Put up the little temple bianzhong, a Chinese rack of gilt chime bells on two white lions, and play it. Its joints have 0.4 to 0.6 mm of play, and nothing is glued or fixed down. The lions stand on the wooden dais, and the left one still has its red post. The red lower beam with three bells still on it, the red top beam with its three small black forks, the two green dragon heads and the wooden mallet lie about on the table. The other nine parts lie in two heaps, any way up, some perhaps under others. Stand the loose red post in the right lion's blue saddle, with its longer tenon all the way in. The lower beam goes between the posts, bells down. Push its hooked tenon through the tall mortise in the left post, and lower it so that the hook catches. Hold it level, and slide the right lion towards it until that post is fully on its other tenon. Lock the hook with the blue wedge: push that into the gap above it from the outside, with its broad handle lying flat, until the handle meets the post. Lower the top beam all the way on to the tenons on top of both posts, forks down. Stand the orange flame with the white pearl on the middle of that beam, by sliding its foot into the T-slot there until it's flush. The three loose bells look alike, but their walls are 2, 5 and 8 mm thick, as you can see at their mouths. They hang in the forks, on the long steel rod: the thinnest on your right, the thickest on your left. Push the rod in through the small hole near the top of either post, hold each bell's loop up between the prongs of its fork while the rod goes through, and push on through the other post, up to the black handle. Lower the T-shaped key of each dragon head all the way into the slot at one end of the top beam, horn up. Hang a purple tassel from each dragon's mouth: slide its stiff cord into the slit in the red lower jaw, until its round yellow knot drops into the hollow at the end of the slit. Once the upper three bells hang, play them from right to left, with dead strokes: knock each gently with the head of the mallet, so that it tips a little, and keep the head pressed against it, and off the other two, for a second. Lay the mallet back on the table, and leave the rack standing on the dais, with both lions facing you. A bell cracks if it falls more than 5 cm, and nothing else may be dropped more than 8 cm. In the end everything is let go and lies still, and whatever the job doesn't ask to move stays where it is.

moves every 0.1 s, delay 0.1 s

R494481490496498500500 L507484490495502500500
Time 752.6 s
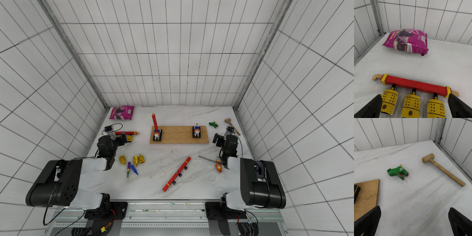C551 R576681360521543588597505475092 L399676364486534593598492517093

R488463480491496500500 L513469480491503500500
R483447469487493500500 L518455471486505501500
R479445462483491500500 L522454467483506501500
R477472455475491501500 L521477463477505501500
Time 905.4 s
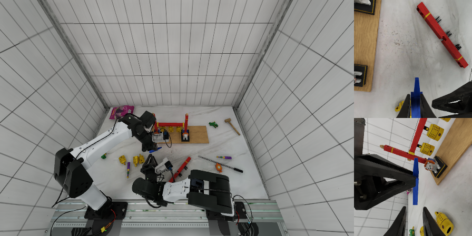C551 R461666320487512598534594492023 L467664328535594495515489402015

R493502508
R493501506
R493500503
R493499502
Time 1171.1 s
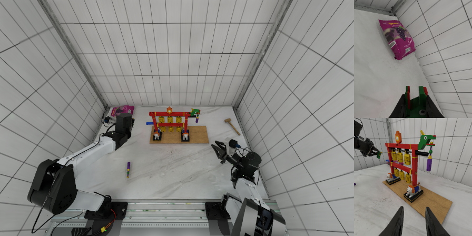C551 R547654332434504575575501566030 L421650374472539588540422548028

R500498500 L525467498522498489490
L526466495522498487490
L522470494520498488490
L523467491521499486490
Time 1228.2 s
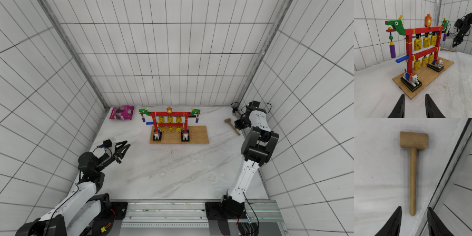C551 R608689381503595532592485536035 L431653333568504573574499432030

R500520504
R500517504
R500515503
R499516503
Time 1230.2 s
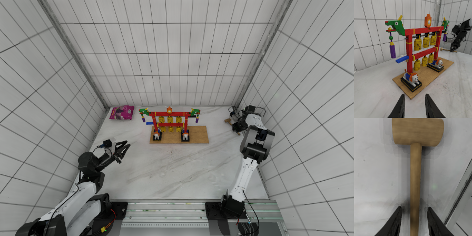C551 R608698383503595533592485536035 L431653333568504573574499432030

R499500500500500500465
R500500500500500500465
R500500500500500500485
R500500500500499500490
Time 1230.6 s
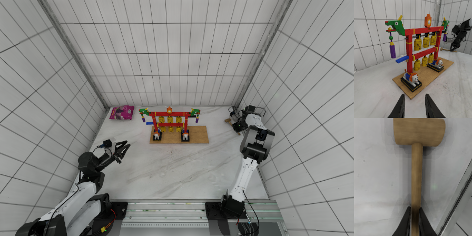C551 R608698383503595533592485536011 L431653333568504573574499432030

R500500500500499500490
R500500500500500500490
R500491500
R500482499
R500469499
R500456500
R501460502
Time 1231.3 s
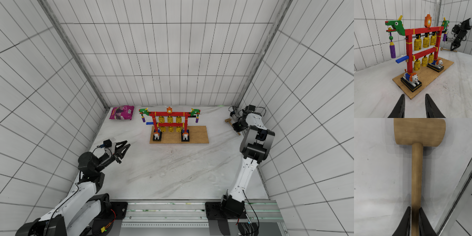C551 R608695383502595531592486536011 L431653333568504573574499432030

R500470500
R499482496
R499484497
R500483499
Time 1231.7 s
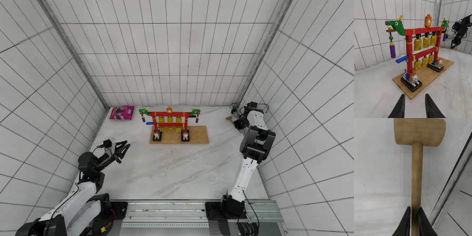C551 R608691383502595531592486536011 L431653333568504573574499432030

R501483500
R501483502503500499490
R502483503504500499490
R502483503504500499490
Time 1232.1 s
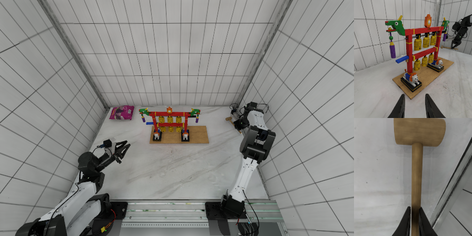C551 R608690383502595530592487536011 L431653333568504573574499432030

R502486503503499499490
R500493502
R500500501
R499505499
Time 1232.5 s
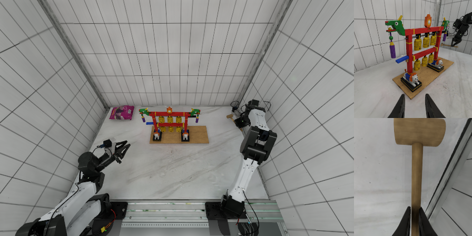C551 R608686384503594533592484536011 L431653333568504573574499432030

R499505499
R499505499
R499505499
R499505499
R499505499
R500505499
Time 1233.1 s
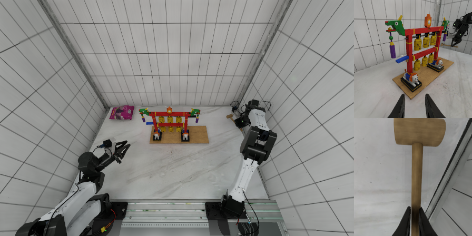C551 R608686384503594533592485536011 L431653333568504573574499432030

R500505499
R499504499
R492483498499501499490
R484462497500501498490
R478442493500502496490
R474424493503502495490
R473416487504503494490
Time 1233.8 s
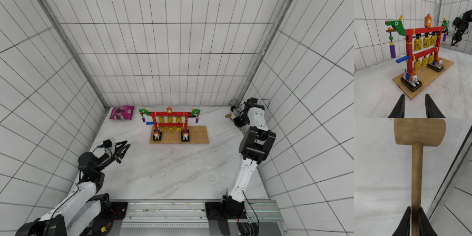C551 R601674383503594533591484538011 L431653333568504573574499432030

R474419481503504494490
R469430477502506493490
R464440476501506492490
R456449477503507491490
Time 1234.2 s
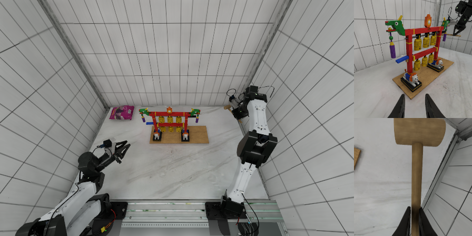C551 R591654379508593536590477537011 L431653333568504573574499432030

R453451480505508490490
R458458483508509490490
R464467485509510491490
R471475487509511491490
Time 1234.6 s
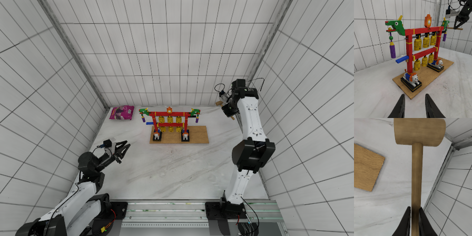C551 R571641373516590541588468535011 L431653333568504573574499432030

R473478492512511492490
R471476495515511492490
R470475495518511493490
R470473495521511495490
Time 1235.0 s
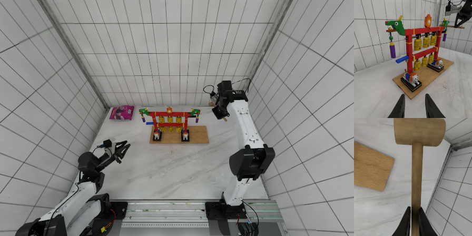C551 R558638369523585547587460530011 L431653333568504573574499432030

R471474494522511496490
R471474494523512497490
R470475494525512499490
R470477493526512501490
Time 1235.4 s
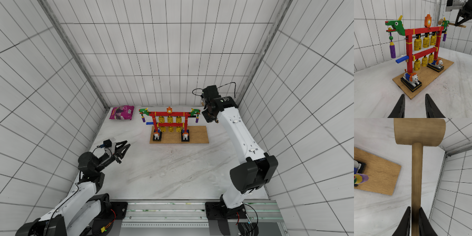C551 R544635364526577558586454522011 L431653333568504573574499432030

R472478492526512502490
R473478491528512504490
R472480490529512506490
R475482491527511507490
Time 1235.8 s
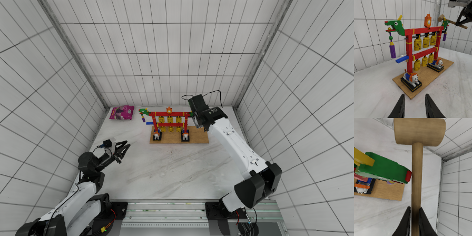C551 R535634358531565570587451507011 L431653333568504573574499432030

R468487490526508510490
R462492489526505513490
R472493490524507512490
R476493491525509513490
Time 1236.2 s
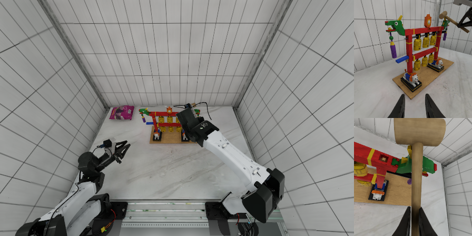C551 R523636353526555579590456501011 L431653333568504573574499432030

R473499490524507514490
R475501490523508515490
R477503492523508516490
R479503495523509517490
